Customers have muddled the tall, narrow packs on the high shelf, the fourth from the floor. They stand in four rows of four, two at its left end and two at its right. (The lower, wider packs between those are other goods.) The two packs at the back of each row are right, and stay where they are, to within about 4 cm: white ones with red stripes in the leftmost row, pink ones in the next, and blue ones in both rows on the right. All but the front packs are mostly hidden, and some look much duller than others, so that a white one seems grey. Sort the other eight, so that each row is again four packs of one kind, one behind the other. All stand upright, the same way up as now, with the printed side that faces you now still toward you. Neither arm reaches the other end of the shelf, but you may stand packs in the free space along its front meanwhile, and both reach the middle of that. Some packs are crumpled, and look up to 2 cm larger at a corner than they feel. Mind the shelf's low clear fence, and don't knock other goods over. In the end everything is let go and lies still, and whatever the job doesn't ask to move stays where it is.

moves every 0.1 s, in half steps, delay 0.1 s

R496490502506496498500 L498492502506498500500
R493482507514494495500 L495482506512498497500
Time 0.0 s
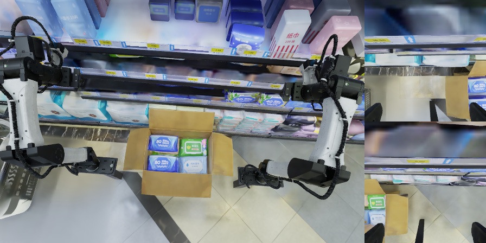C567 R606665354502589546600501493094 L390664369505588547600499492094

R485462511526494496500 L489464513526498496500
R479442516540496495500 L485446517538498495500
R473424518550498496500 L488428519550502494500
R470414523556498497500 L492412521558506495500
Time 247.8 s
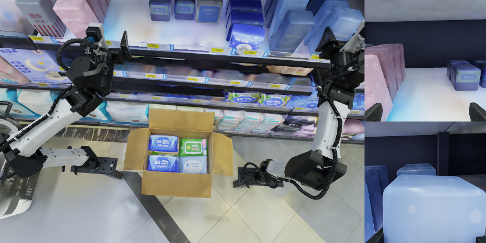C567 R627618387514483598599504487076 L443616382508484598600501492093

R479506490
R479504490
R479504490
R479504490
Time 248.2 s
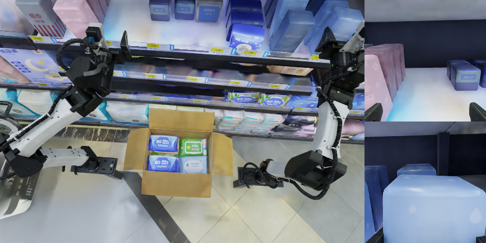C567 R627618387514483598599503487076 L443616382508484598600501492093

R483504491
R490504495
R496504498
hold
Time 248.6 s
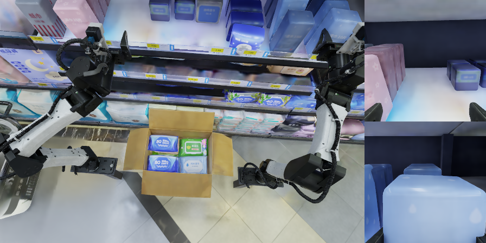C567 R625618386512482598599501488076 L443616382508484598600501492093

hold
hold
R500502498500500502518
R500502496500500502518
R500500496500500502513
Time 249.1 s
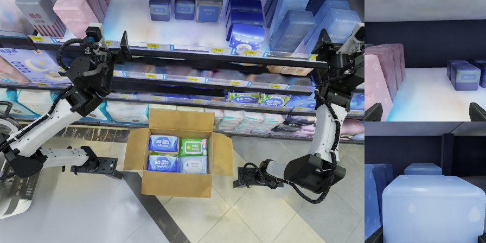C567 R624619386512483598599501488086 L443616382508484598600501492093

R500490494
R499480484
R496480474
R494476452
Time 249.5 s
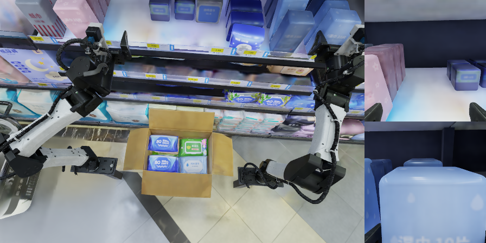C567 R624621386512485598599503488093 L443616382508484598600501492093

R495472434
R496470424506500498500
R498472426
R499480438
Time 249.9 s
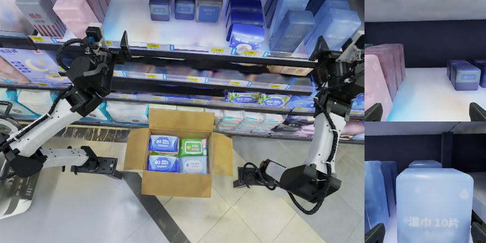C567 R622619377512483598599502488093 L443616382508484598600501492093

R501488462
R502496470
R504500474500496500500
R506498471
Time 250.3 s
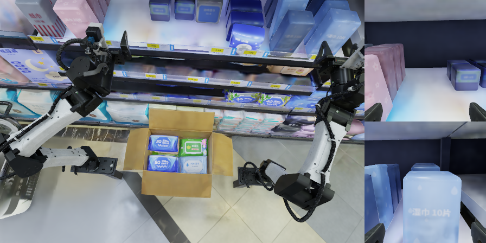C567 R622617371512482598599502489093 L443616382508484598600501492093

R504492470
R500488472502496498500
R500488472
R502488474502496498500
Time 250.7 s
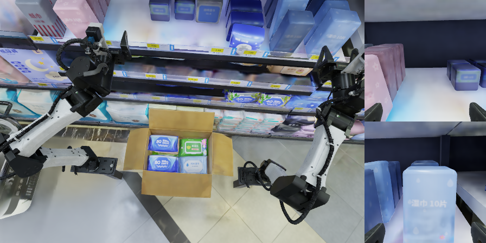C567 R622619367511483598599503490093 L443616382508484598600501492093

R502492478
R501492484
R501490488
R503488492
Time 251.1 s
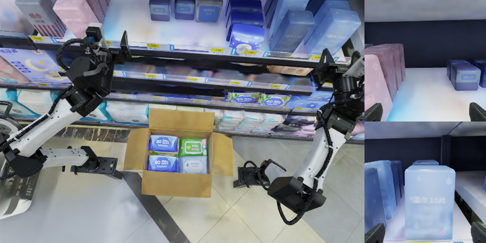C567 R622619365509483598600503491093 L443616382508484598600501492093

R505488492
R505488492
R505488492
R503488492
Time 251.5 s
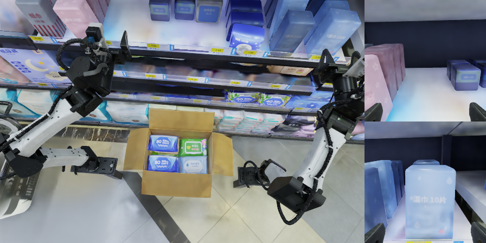C567 R622619365509484598600503492093 L443616382508484598600501492093

R500488494
R498488494
R498488496
R500490498
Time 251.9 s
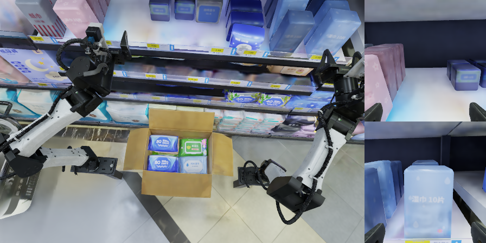C567 R623619364509483598600503491093 L443616382508484598600501492093

R500490498
R500490498
R500490498
R500490498
R500492498
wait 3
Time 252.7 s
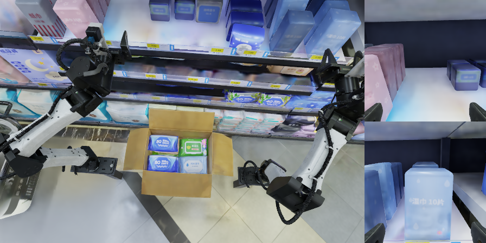C567 R622618364509483598600503491093 L443616382508484598600501492093

hold
hold
hold
hold
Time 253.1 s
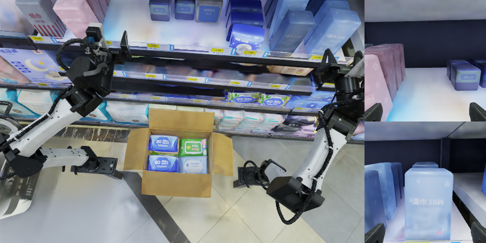C567 R622618364509483598600503491093 L443616382508484598600501492093

hold
hold
hold
hold
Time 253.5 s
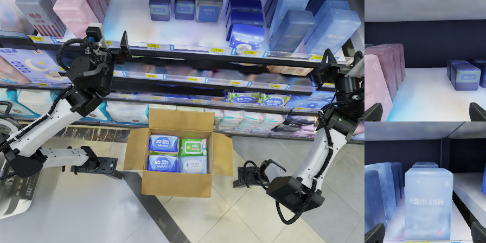C567 R622618364509483598600503491093 L443616382508484598600501492093

hold
hold
hold
hold
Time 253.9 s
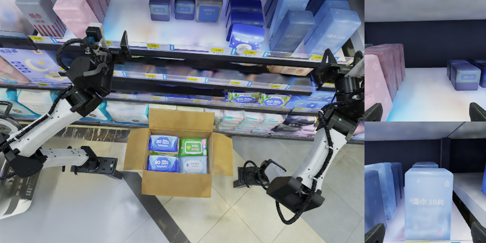C567 R622618364509483598600502491093 L443616382508484598600501492094

done
